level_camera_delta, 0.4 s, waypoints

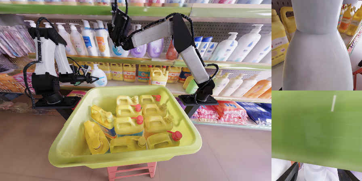R -119 -14 660, -11 -20 97, 99 -2 11, 66. L -362 350 642, 78 23 58, 61 -5 -79, 62. Camera 495, 1 61 79, 100 -2 0

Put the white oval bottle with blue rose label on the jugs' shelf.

R496504500499499499460 L440500520503481500460
